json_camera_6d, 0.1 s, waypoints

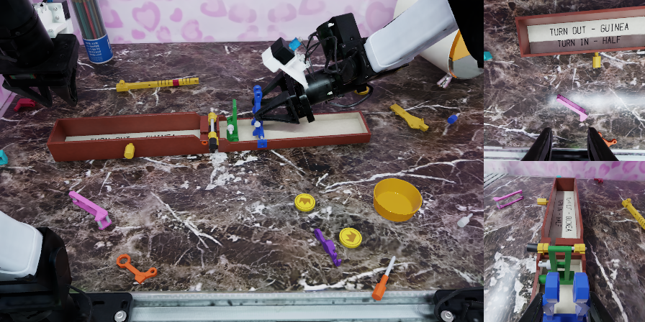R 35 -99 750, -92 31 22, -7 -71 70, 37. L -262 -90 576, 1 53 85, 100 -1 -1, 33. Camera 540, -2 -70 -72
{"right": {"position": [0.035, -0.099, 0.750], "rotation": [-0.373, -0.627, -0.684, -0.075, -0.714, 0.696], "gripper": 0.037}, "left": {"position": [-0.262, -0.090, 0.576], "rotation": [-0.008, -0.847, 0.532, 1.000, -0.014, -0.008], "gripper": 0.033}}

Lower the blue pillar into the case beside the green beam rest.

{"right": {"position": [0.037, -0.104, 0.746], "rotation": [-0.370, -0.626, -0.686, -0.078, -0.715, 0.695], "gripper": 0.030}, "left": {"position": [-0.262, -0.090, 0.576], "rotation": [0.005, -0.846, 0.534, 1.000, -0.003, -0.014], "gripper": 0.033}}
